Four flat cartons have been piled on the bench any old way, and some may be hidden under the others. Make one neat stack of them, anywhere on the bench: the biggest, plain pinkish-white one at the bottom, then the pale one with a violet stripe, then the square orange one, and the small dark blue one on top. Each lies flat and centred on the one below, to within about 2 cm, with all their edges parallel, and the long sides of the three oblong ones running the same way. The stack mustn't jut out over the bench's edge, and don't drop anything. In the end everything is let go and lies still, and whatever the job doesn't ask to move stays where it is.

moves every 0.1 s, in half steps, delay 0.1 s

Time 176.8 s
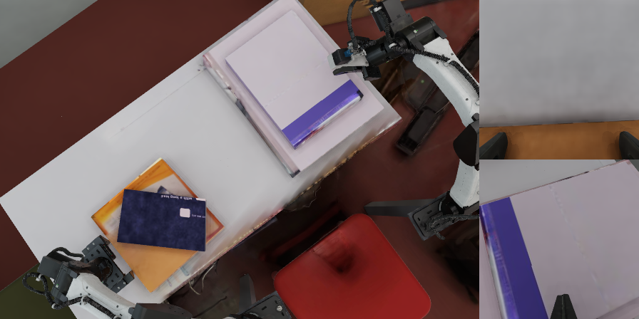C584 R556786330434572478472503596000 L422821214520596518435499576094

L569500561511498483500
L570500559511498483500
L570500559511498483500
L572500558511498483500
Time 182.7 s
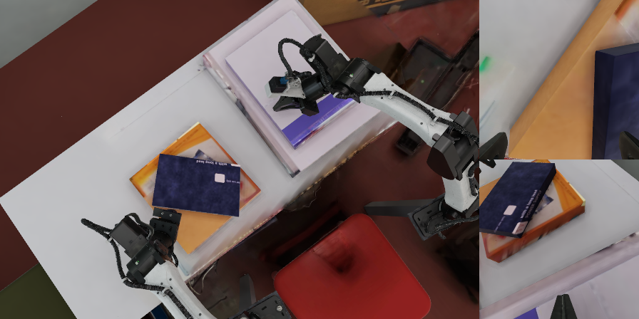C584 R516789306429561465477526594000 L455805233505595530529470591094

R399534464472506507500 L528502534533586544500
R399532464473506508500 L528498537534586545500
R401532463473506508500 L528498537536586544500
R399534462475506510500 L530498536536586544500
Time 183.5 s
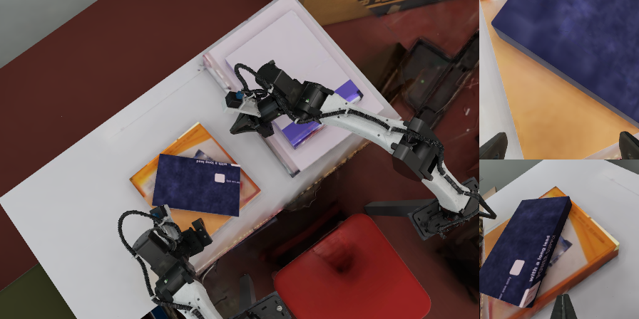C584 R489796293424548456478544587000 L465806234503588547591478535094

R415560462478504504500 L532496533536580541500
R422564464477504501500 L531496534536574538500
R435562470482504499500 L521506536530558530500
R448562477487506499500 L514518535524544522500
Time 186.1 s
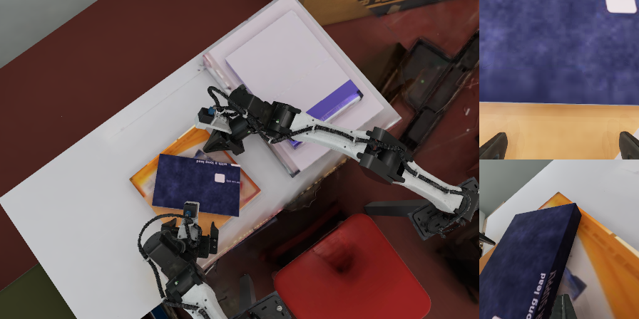C584 R474807284422541452479554581000 L469809239506582557600498491094

R496524499 L505506513506504500500
R496526499 L505506513506504500500
R497526500 L505506513506504500500
R497524500 L505506513506504500500
R497524500 L503506511506504500500
R497526500 L503504508
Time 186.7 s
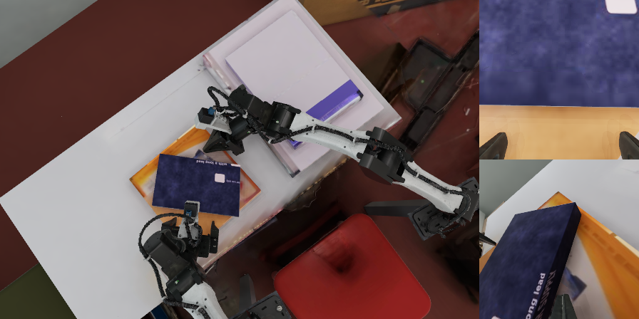C584 R474807284422541452479554581000 L470810239507581558600498490094

R497524500 L502500507
R497526500 L502498504
R497526500 L502500504
R497526500 L502500504
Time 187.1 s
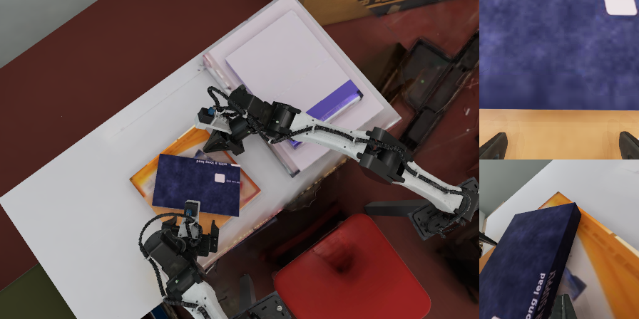C584 R474807284422541452479554581000 L469810240507581558600499490094

R497524500
R497526500
R499524499
R499520499
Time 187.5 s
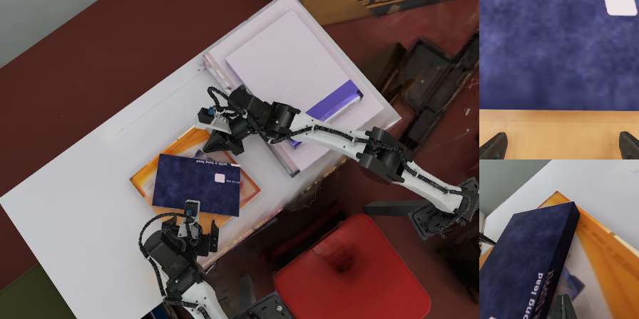C584 R474808284422542453479554582000 L469810240507581559600499490094

R499518499
R499518499
R499518499
R499518499
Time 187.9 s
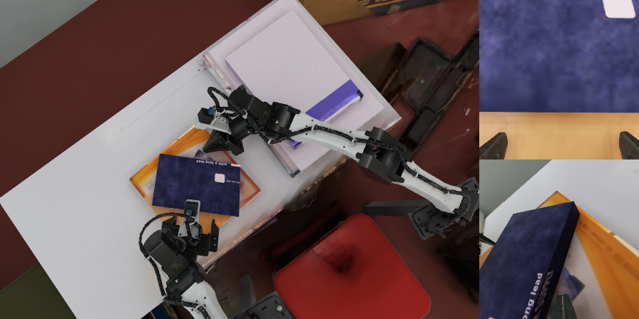C584 R474808284422541453479554582000 L470810241507580559599499490094

R499518499
R494530495503502500500 L500502508503500500500
R491542489 L499504518506500503500
R493544478 L501512528
R495538471 L500516533
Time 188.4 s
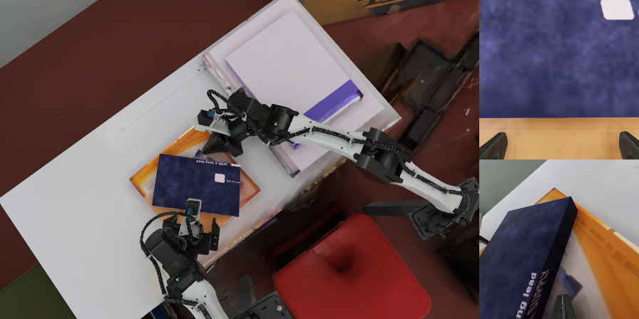C584 R473812282422542453480553582000 L471811242508580560599500487094

R497524468 L498512531501496499500
R504528460498502493500 L497506527501494499500
R509528449495496487500 L495496523503496500500
R511528434492490485500 L494490521504498501500
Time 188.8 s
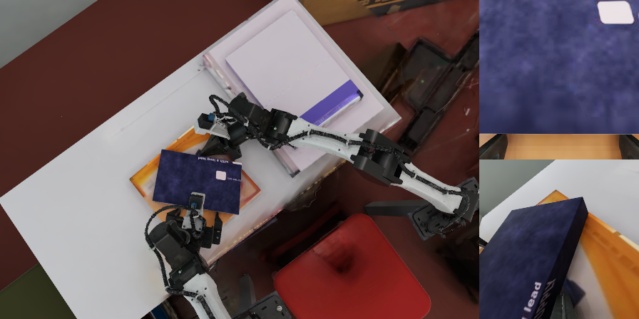C584 R472812282419538455478550583000 L472812246510578562599499486094

R515526413491482483500 L490478523509500502500
R517524393487474482500 L488466527514502505500
R518520386485470484500 L488460530517502505500
R519516379485468484500 L489454533521504506500
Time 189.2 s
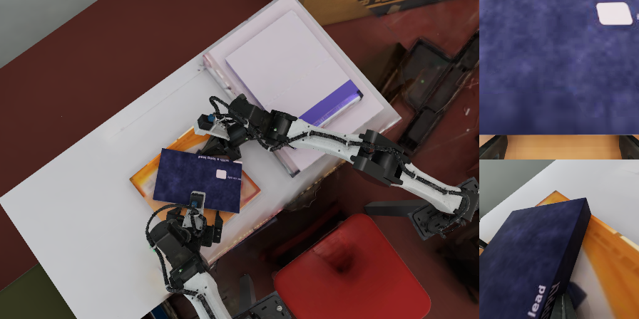C584 R472812282419538455478550584000 L472813247510578562599499485094

R518514380484468485500 L487454532521504506500
R519514382484468485500 L487454532520504508500
R518514383484468485500 L487454532519504506500
R518514383484468485500 L487454532519504506500
R518514383484468485500 L487454532520504508500
R518514383484468485500 L487454532520504508500
R518514383484468485500 L487454532519504506500
R518514383484468485500 L487454532519504506500
R518514383484468485500 L487454532520504508500
R518514383484468485500 L487454532520504508500
R519514385484468485500 L487454532520504508500
R518514383484468485500 L488456530519504506500
R518514383484468485500 L487454532519504506500
R518514383484468485500 L488456530519504506500
R518514383484468485500 L488456530519504506500
R518514383484468485500 L488456530519504506500
R518514383484468485500 L488456530519504506500
R518514383484468485500 L488456530519504506500
R516516382482468481500 L488454527517500508500
R513520379482468478500 L490452520514498508500
R511510379484468479500 L487432526516498509500
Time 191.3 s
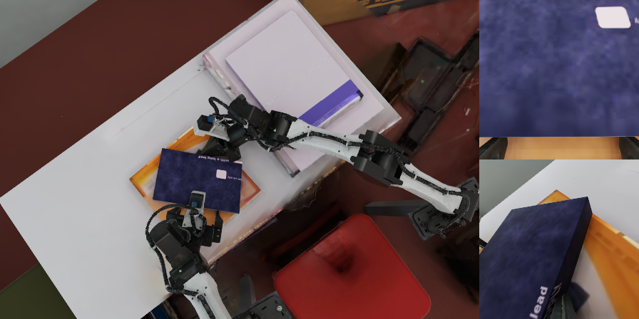C584 R472812281420540455479551583000 L472811247510577563599500485094

R508502379485466484500 L486418530516498509500
R506438381491466495500 L488412527517504508500
R504374381496466504500 L494412524517510505500
R511382376493468505500 L490436520513510504500
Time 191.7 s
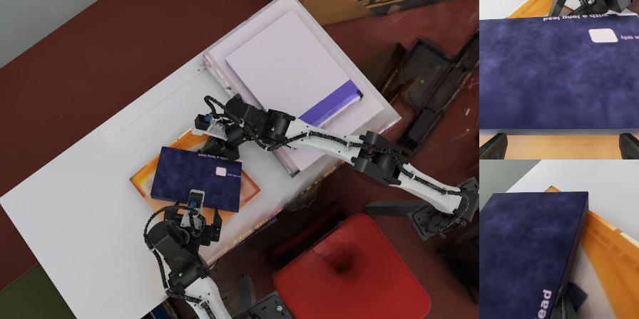C584 R472812281422545456484553583000 L472801249509573567599503483094

R513388373493468505500 L482460516506510503500
R510390374493466510500 L483484506
R509388375492464512500 L485500502
R506388378491464516500 L486514498494496500500
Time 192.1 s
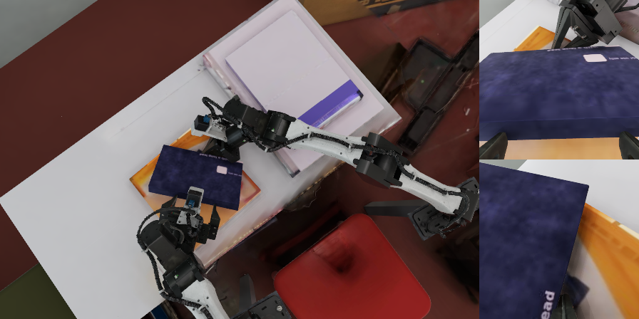C584 R473813281424549458489553584000 L471794252513569571597505477094

R506388378491464516500 L484518496492494500500
R505388379491464516500 L484520496492494500500
R505388379489462517500 L483520495490494502500
R504388381489462517500 L483520495490494502500
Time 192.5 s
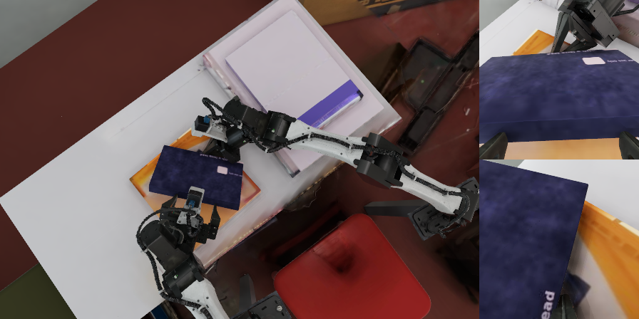C584 R473813281424550458489553584000 L472793252514568572597505476094

R504388381491462519500 L483520495490494502500
R502388380491462519500 L484542482484492499500
R501390378491462522500 L487562469477492498500
R501390378491462522500 L489572465474492498500
R501392378491462524500 L491578459473492497500
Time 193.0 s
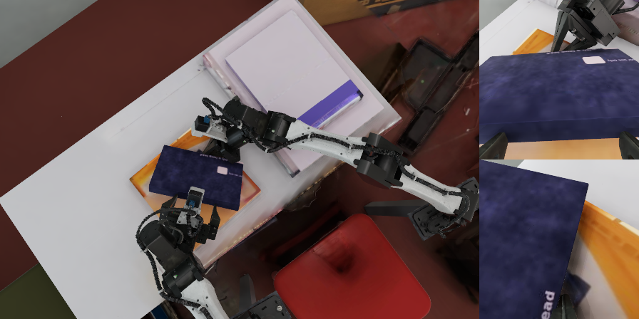C584 R473813281424550458489553584000 L471795252514569571597505476094

R501394375492462523500 L490582461474492498500
R502398377491462522500 L486580462476492500500
R502402377490462520500 L483576471479492502500
R503406378490462520500 L481570480483492506500
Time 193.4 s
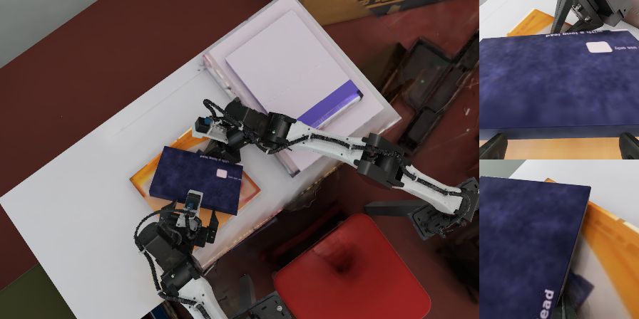C584 R473813280423549458488553584000 L470801248514573567597502477094

R503408378491462519500 L482568484485492505500
R503410378489464517500 L484564488486494503500
R502412382491468516500 L483556492489498503500
R501416387491474513500 L482546499492504506500
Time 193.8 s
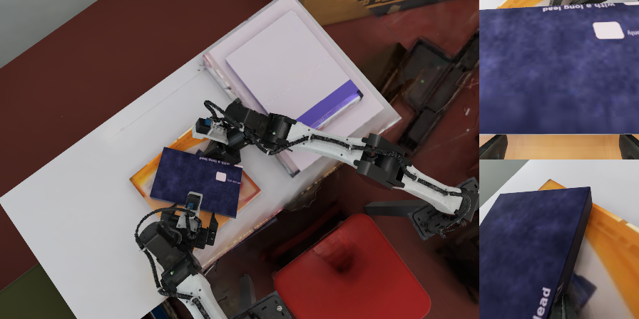C584 R473812280422548459487552585000 L469808246514577562597501478094

R501416390492482512500 L494534500494516497500
R500416391491490510500 L506524500497528492500
R503416391492500509500 L504514498498538487500
R501416390493504507500 L507514493498546485500
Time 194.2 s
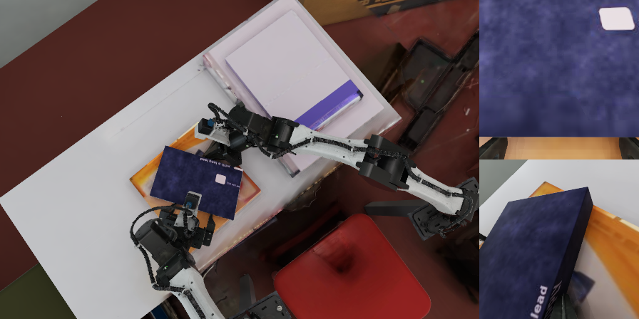C584 R474812280420549466495551586000 L467811247519578559595500469094

R500414388493508507500 L511516488496550483500
R497412388490508507500 L514514485495550482500
R497410388489510509500 L519514485495550479500
R495408390489510509500 L523512483492548476500
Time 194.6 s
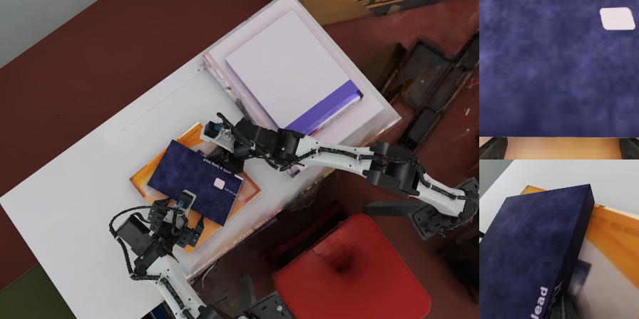C584 R477812279418554483515549586000 L463812248533578554586500449094

R497414388489512506500 L526512483492548473500
R500422388487512502500 L529510483490546472500
R497420388487506505500 L527516479486542474500
R494418388488502508500 L527520476482538475500
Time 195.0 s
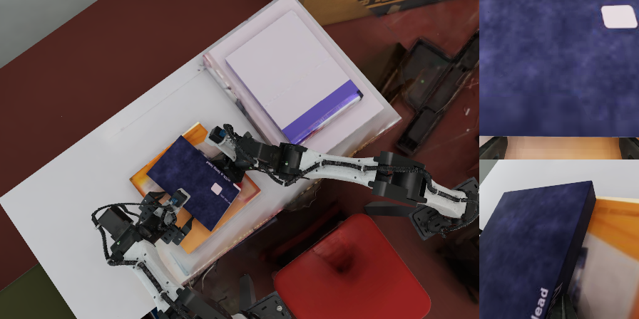C584 R478812277419559500534547581000 L458812250543577546573500432094

R491418389488492510500 L532522475481528477500
R488418389488484513500 L534524472479520478500
R486422392486478515500 L538526470478512480500
R484426393488472516500 L541526470479508478500
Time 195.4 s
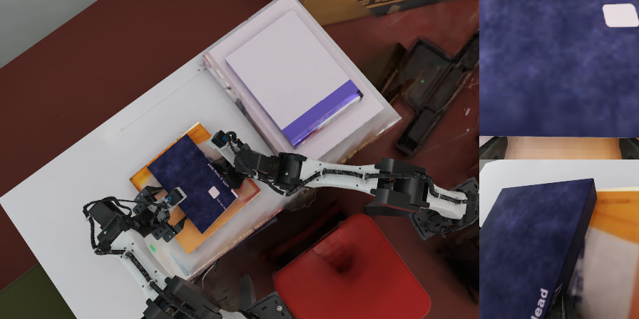C584 R479812275421561507542546578000 L456812251547578542565500424094

R483424395489470517500 L541526470478504477500
R484424396489470517500 L544526470478504477500
R484424396489470517500 L544524470478504477500
R484424396489470517500 L544524470478502477500
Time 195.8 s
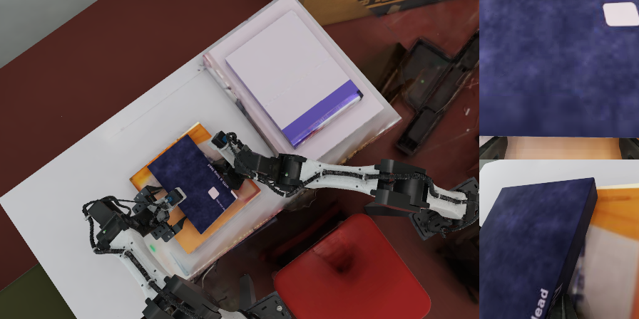C584 R479812275421561507543547577000 L456813251547578541565501424094

R483424397489470517500 L544524470478502477500
R483424397489470517500 L544524470478502477500
R483424397491470516500 L544524470478502477500
R483422397489470517500 L544524470478502477500
R477420413492472520500 L542512478485502478500
R472418430492474523500 L540502486491502481500
R480424451495480520500 L532506477488502484500
R488430472496486516500 L526510469484502485500
R497420489499488516500 L515514454480502487500
R506410505502492515500 L505518442474504487500
R525412517503490511500 L497506429473504486500
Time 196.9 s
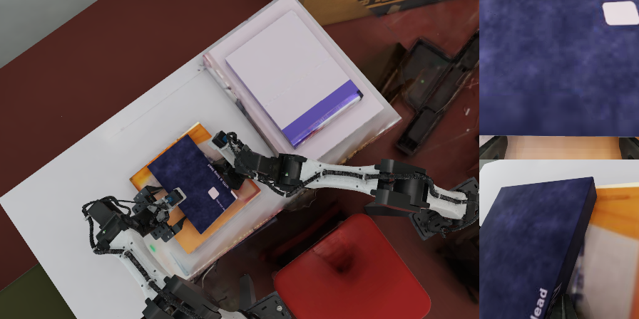C584 R480812275421561506542547577000 L455812251547578542564503423094

R539412531506492505500 L494494415468502484500
R545414536513482504500 L493490404464500480500
R553420543520476499500 L494488400461500480500
R548422539530462497500 L496500407458502483500
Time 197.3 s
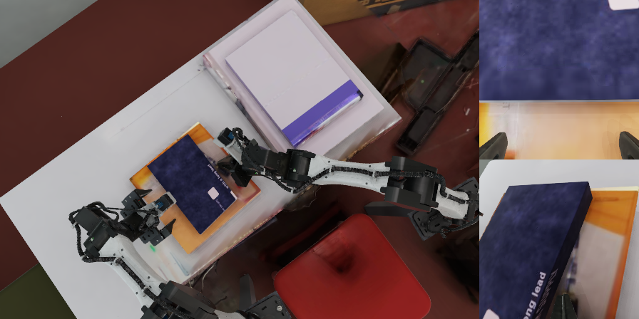C584 R485807278421562503539546580000 L447807248543579544564508424094

R541422532539450496500 L501514411455500483500
R541472524542436487500 L501534416453498486500
R540518521543428477500 L497546421454496491500
R536512523544426478500 L497550421454494491500
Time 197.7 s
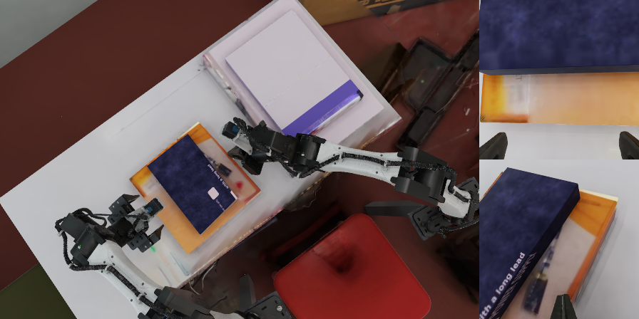C584 R492807283427568495521529593000 L441806245538583540564508424094

R536514523544426478500 L494550421454492491500
R533516520540434480500 L493552428456492492500
R528514517536440484500 L496554434459492492500
R513518509526454489500 L508558450464494492500
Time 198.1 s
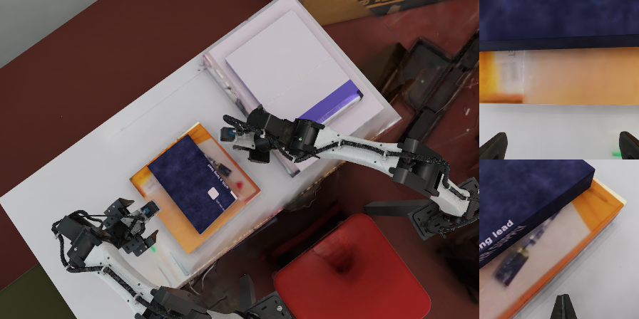C584 R494810287436576488493509599000 L437809242534587535565506424094

R502526504520468494500 L517560461471494490500
R496532496511480497500 L526558472477496490500
R491534492507490498500 L533558476480496487500
R491520495503494500500 L540554474480496484500
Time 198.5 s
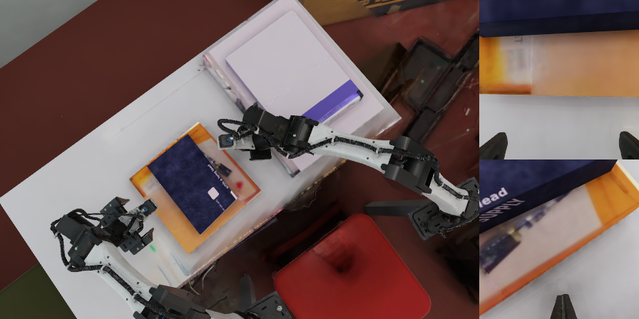C584 R495818287441580487483504598000 L434812243528588537565511425094

R490510496 L544546473479496481500
R491498498 L545540466476496478500
R492492500504496504500 L544536461475496477500
R494492500 L544534459475496477500
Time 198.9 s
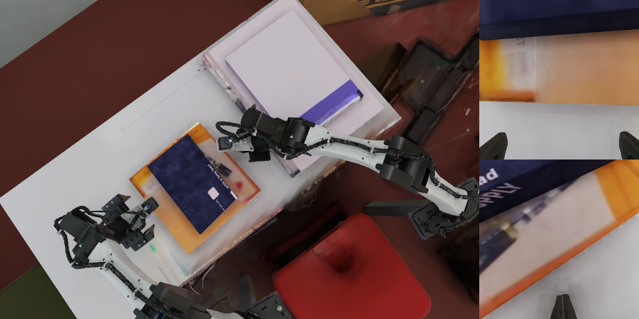C584 R494820286441580486482504598000 L434814245527588538564513424094

R496492502 L544534459475494477500
R496494502 L545534457474494476500
R496494502 L545534457474494476500
R496494502 L546534456474496476500
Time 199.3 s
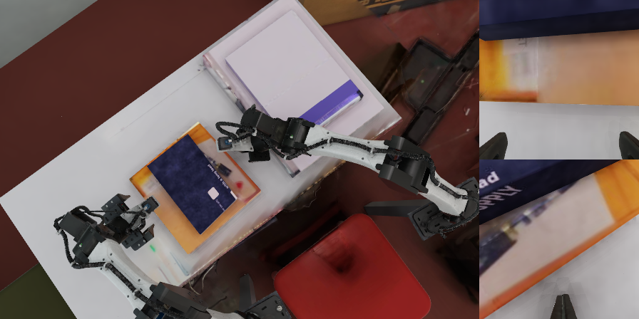C584 R494820286441580486482503598000 L434814245527588539564514424094

R496494502 L546534456474496476500
R496494502 L546534456474496476500
R496494502 L546534456474496476500
R496494502 L546534456474496476500
R496494502 L545532457474496476500
R496492502 L539526460475496480500
R496492502 L531516466480498484500
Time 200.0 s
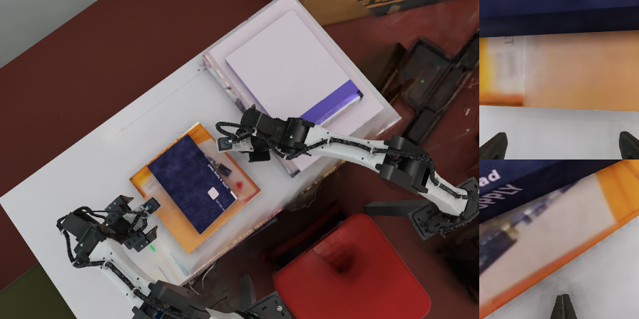C584 R494820286441580486481503598000 L436817243531588536566507425094

R496492502 L526506472484498488500
R496492502 L524504474485500489500
R496492502 L524506474485500489500
R496492502 L524506474485500489500
R499494501 L524504474485500489500
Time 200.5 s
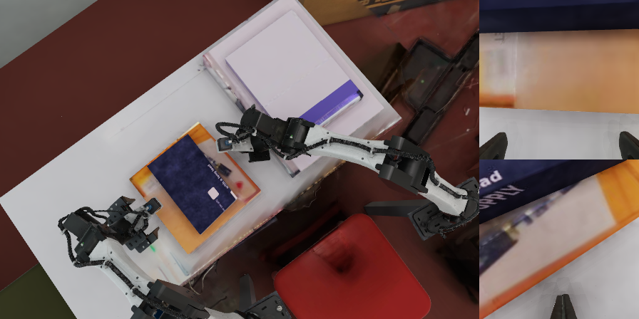C584 R494819286441579487480502598000 L437817243531588535566506425094

L523504475485500489500
L523504475485500489500
L523504475485500489500
L523504475485500489500
L523504475485500489500
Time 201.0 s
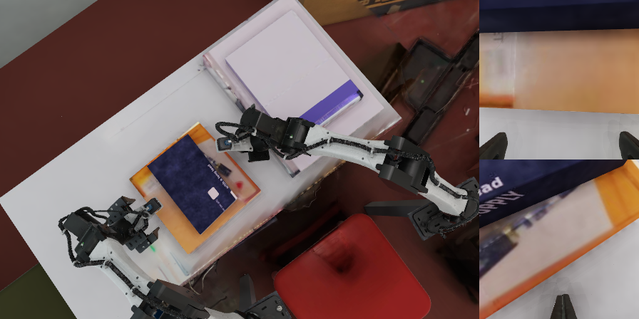C584 R494819286440579487480502598000 L437818243532588534566505425094

L520504478487500491500
L518502484491500492500
L512502490494500495500
L510502493
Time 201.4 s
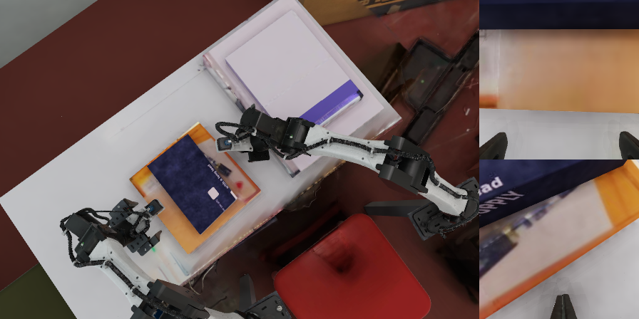C584 R494819286440579487480502598000 L438818241534589531566501425094

L508502494
L508502494
R497504497499502499500 L518508492493500493500
R493508496 L528514490490498491500
R484516488 L534520499491498492500
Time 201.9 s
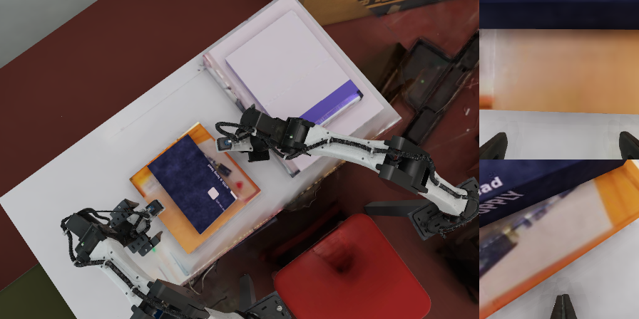C584 R494819286440579487480501598000 L440819240535589529566498425094

R477524481 L534524507493498493500
R472522477 L527516514
R472514477 L518508519500500500500
R469490474495500506500 L522500523506500497500
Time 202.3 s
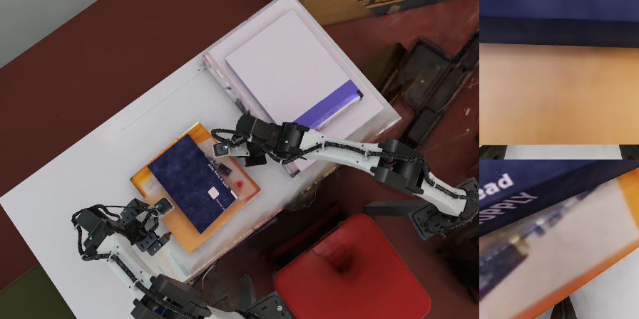C584 R491823283442581487479501598000 L445822240538589524566491426094

R463474460492494512500 L531492528511502491500
R456458435488484519500 L543484536515502484500
R447444413484478526500 L554476542519504477500
R437428391480470533500 L567470548521504471500
